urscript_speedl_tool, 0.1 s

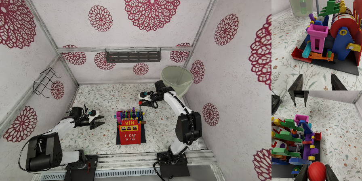R 43 660 449, -83 56 2, -9 -15 98, 29. L -243 745 352, 89 36 27, 29 -1 -96, 44. Camera 884, 0 76 65, 100 0 0

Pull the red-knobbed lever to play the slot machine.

speedl(in_tool([0.016, -0.098, -0.009, -0.31, 0.00, -0.41]), a=5) # right
rq_move(190) # right
speedl(in_tool([0.000, 0.000, 0.000, 0.00, 0.00, 0.00]), a=5) # left
rq_move(137) # left
